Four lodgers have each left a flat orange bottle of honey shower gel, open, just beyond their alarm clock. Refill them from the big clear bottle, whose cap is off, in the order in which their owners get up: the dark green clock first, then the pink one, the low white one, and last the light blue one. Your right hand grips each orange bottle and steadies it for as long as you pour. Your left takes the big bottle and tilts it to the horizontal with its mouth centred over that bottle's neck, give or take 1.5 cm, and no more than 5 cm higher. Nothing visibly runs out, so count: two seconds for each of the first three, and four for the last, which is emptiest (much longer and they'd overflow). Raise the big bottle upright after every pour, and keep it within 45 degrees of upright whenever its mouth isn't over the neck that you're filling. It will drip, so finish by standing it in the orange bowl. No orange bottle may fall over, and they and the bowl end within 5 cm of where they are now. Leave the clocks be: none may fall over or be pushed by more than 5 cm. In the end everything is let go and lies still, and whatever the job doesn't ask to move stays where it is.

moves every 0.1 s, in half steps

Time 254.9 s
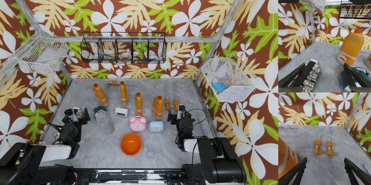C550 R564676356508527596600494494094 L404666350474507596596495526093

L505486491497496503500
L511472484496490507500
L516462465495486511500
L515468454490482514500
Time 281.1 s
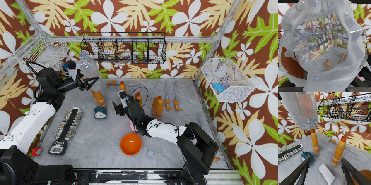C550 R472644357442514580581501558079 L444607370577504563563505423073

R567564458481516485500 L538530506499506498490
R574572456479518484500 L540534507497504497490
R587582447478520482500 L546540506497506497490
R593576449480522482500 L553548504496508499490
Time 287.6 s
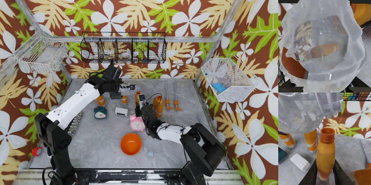C550 R500662364471526592595499530035 L472645376519580557502558418073

R502482499 L473464509514516556490
R502482499 L479466507514516549490
R502482499 L482470505513514545490
R502484499 L480484499506508533490
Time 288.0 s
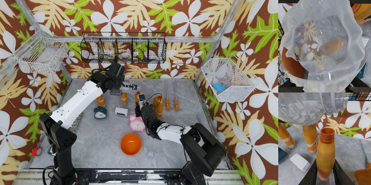C550 R500661364471526592595498530035 L472638378510576564485565425073

R502484499 L476492496501504521490
R502484499 L477500494496500514490
R502488499 L479502494497500512490
R502494501 L479502494495500509490
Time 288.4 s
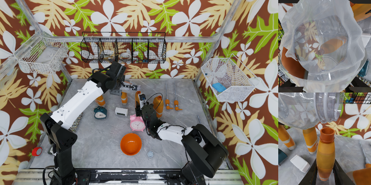C550 R501659364472524593596499529035 L472637378508576565482565426073

L479502494495500509490
L481502495495500509490
R499504498 L485500494498500508490
R501506498 L488498497
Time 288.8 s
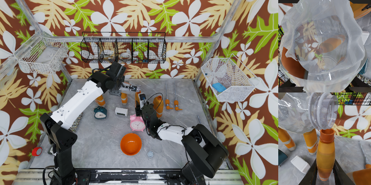C550 R501659364472523593596499529035 L471638378506577564479563425073

R501506498 L492496498
R501506498 L496496499
R501506498 L498496499
R501506498 L498496501
